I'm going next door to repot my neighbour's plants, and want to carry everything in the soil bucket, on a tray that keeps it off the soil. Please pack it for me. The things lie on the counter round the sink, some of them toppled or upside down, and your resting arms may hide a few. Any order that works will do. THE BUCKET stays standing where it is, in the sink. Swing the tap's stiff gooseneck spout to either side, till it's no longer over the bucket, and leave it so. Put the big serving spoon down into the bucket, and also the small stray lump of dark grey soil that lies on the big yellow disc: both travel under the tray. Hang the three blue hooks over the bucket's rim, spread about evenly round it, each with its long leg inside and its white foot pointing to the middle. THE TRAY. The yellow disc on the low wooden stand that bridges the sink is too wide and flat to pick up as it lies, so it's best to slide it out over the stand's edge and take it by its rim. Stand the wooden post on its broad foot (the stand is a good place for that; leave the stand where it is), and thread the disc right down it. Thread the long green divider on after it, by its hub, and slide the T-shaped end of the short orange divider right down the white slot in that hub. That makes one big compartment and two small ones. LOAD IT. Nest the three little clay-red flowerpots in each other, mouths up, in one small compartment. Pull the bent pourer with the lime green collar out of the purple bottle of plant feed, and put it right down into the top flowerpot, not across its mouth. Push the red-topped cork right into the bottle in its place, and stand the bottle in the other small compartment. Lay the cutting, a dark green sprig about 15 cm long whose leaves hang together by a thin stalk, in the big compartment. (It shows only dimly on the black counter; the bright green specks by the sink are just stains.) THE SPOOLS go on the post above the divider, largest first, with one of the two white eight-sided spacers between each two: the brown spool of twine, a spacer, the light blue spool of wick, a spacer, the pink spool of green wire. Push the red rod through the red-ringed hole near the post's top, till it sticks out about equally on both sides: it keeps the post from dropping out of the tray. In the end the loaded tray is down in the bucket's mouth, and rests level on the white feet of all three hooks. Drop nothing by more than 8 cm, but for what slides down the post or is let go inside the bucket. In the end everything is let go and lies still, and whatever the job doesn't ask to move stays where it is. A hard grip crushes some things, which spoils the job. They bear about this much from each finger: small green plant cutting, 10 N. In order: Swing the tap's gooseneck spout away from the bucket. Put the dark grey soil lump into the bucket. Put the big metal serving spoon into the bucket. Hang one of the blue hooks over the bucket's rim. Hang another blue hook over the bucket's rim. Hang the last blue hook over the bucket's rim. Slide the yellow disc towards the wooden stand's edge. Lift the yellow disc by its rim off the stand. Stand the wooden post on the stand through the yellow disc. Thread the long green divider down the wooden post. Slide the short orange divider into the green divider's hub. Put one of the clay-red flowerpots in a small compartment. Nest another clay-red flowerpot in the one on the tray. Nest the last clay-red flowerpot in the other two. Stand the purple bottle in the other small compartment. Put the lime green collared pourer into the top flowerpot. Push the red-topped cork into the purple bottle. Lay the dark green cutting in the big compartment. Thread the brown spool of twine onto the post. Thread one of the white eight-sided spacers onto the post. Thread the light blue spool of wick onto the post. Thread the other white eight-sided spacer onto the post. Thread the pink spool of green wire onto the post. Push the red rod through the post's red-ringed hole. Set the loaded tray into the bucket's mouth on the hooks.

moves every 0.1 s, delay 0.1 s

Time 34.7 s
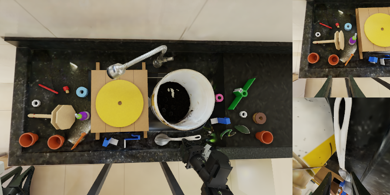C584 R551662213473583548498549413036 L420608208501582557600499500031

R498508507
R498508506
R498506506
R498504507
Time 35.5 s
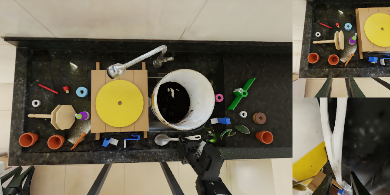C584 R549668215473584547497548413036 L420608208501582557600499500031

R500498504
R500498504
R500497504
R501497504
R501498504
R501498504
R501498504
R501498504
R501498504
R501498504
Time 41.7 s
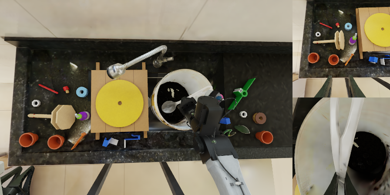C584 R549645261498582557563545437012 L420609208500583556600499500031

R499526496
R499525495
R499523495
R499520496
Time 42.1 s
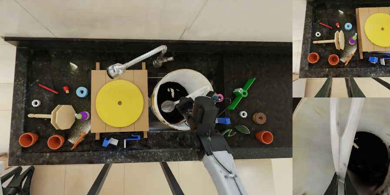C584 R549650262498582557563545437012 L420609208500583556600499500031

R499517495
R499517495
R499518496
R499519496
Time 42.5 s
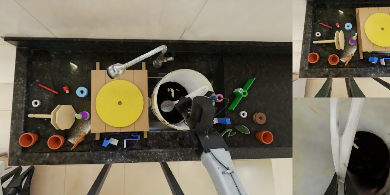C584 R549652263498582557563545437012 L420609208500583556600499500031

R499517495
R499513494
R499510494
R499510495
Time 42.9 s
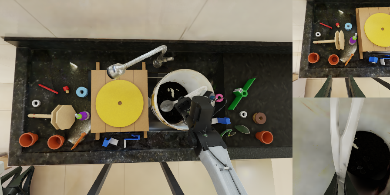C584 R549654263498582557563545437012 L420609208500583556600499500031

R499510495
R499510495
R499509495
R499506497
R500502499
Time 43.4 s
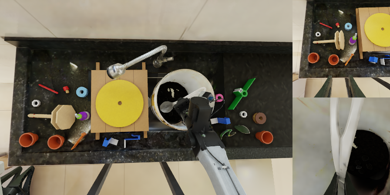C584 R549656261499583555564543436012 L420609208500583556600499500031

hold
R500500500501500500526
R500500500501500500526
R500500499500500500514
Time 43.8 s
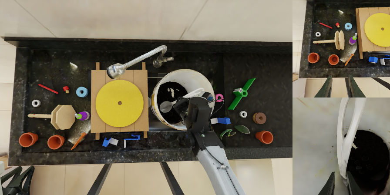C584 R549656262499583556564544437037 L420609208500583556600499500031

hold
hold
hold
hold
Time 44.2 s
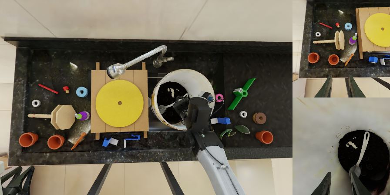C584 R549656262499583556564544437037 L420609208500583556600499500031

hold
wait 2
R499475503502500500500
R499451507505500500500
R499436512508500501500
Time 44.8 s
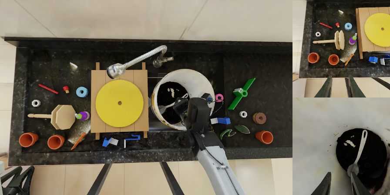C584 R549657258499586551564539434037 L420609208500583556600499500031

R498424520512500501500
R499428518511500501500
R499438512508500501500
R511450502507497500500
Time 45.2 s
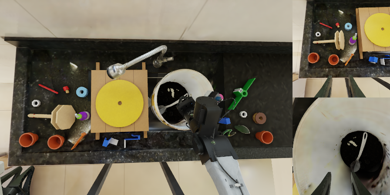C584 R548641260499584554564542436037 L420609208500583556600499500031

R522457494508495499500
R520465494507495499500
R528475489509492496500
R530483485510488492500
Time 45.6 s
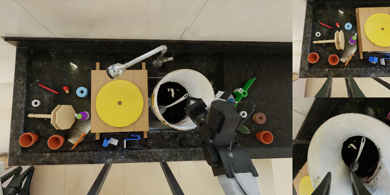C584 R555632257500580560568544441037 L420609208500583556600499500031

R526486486509488493500
R529483486510487492500
R530482486511485491500
R528484485509485492500
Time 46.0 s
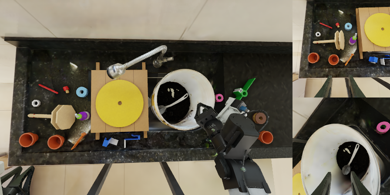C584 R565631251501576565577541452037 L420609208500583556600499500031

R529487485510484491500
R529490485511482490500
R524492486509484491500
R523494485510483490500
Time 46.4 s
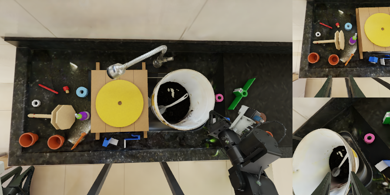C584 R577631245500571570586536464037 L420609208500583556600499500031

R525496484512482489500
R520496485510484491500
R518502484509484491500
R517505484510483490500
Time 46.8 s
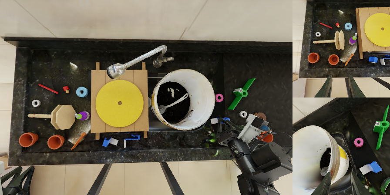C584 R586634240498566575593529477037 L420609208500583556600499500031

R515506484509485491500
R518508483509484490500
R520510483511483490500
R517511485509484492500
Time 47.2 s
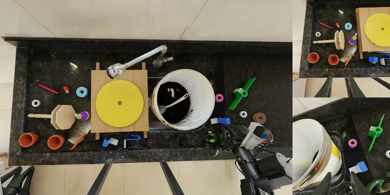C584 R594637233497559580598518490037 L420609208500583556600499500031

R515516483508483492500
R516515484510482491500
R516513485509483492500
R513513491509484492500
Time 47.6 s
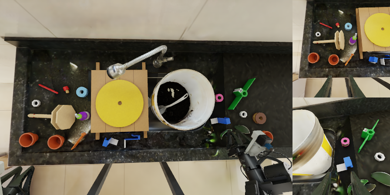C584 R602644227493556583600510502037 L420609208500583556600499500031

R510509498510485492500
R510507501510487493500
R510503503509489495500
R506498507507492496500
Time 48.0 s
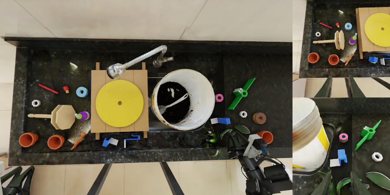C584 R605650225487552584599503513037 L420609208500583556600499500031

R503494511506494497500
R501492512505496498500
R501494512504497499500
R499496513503497500500
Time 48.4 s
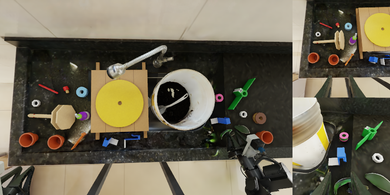C584 R605651226486552585599500516037 L420609208500583556600499500031

R499497513502498500500
R501496512
R504494510
R506493509503500500500
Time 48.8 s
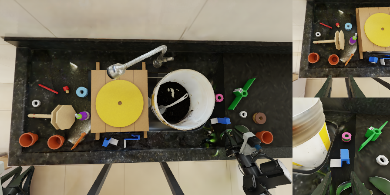C584 R604653227485552584598500518037 L420609208500583556600499500031

R506492508503500500500
R506492508503500500500
R505492508503499500500
R504494507
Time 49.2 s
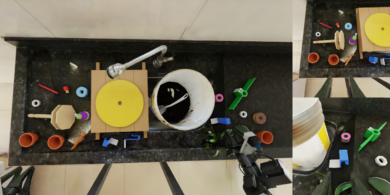C584 R605652228486552584598498518037 L420609208500583556600499500031

R501496504
R499498502
R498498501
hold
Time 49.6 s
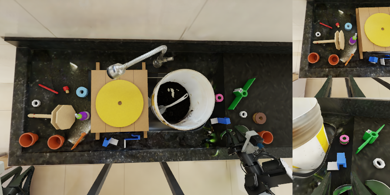C584 R605651229485551585598499518037 L420609208500583556600499500031

hold
hold
hold
R499504508
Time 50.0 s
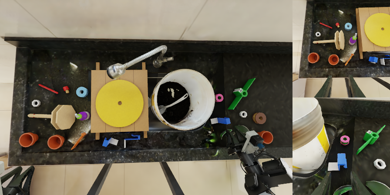C584 R605651229485550585598499518037 L420609208500583556600499500031

R498507514
R497508513
R498509511
R500508510
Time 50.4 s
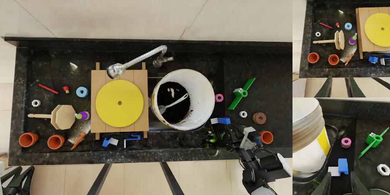C584 R604652234483549585598499520037 L420609208500583556600499500031

R501508509499502500500
R501508507
R502507507
R501507507
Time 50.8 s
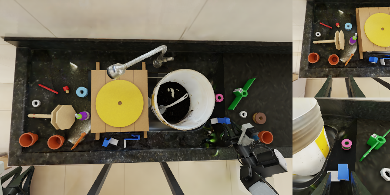C584 R603654237482549586598500521037 L420609208500583556600499500031

R501506507
R501506506
R502505503499503499500
R503504501499503499500
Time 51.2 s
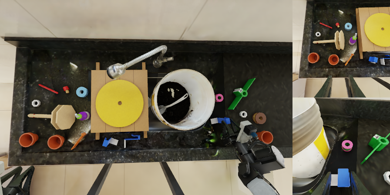C584 R603655239482548586598500521037 L420609208500583556600499500031

R503504499498502499500
R502505499498502499500
R502505499
R502505499
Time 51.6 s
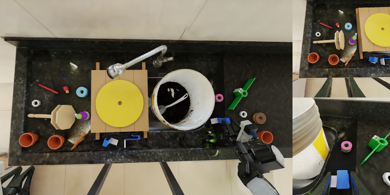C584 R603655239483548586598499520037 L420609208500583556600499500031

R502504499
R501502499
hold
hold
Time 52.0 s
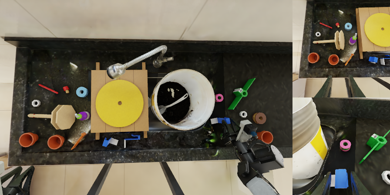C584 R604656239485549586598499518037 L420609208500583556600499500031

R499501499499500501463
R499501499499500501463
R499500499500500501483
R499501499500500501483
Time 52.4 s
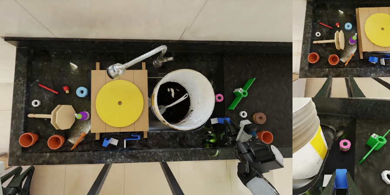C584 R604656239485549586598499518018 L420609208500583556600499500031

R499501499500500501483
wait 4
R499484499500499500490
R499468499501499499490
R497450503502498497490
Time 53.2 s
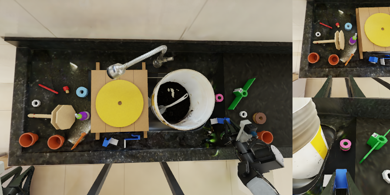C584 R602656238483552584598503518018 L420609208500583556600499500031

R498436510505497495490
R497424518507496493490
R495419522508495492490
R493419524508495493490
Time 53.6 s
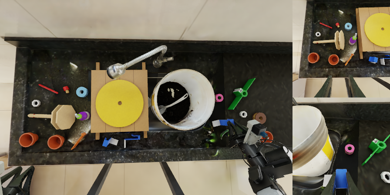C584 R599640240479553582598505521018 L420609208500583556600499500031

R492420525508495493490
R488434529506495494490
R483446531505496495490
R486461525504497496490
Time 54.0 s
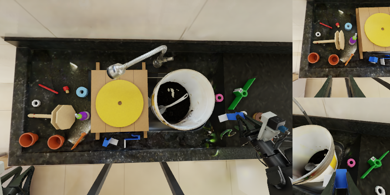C584 R594622249474552582596502529018 L420609208500583556600499500031

R485471526504498497490
R485478530504499497490
R481483535503499497490
R479488536503499497490
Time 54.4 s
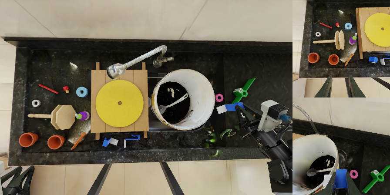C584 R587617258471551581594500533018 L420609208500583556600499500031

R482488535503500498490
R484488532503500498490
R491488525503501498490
R494492521503501498490
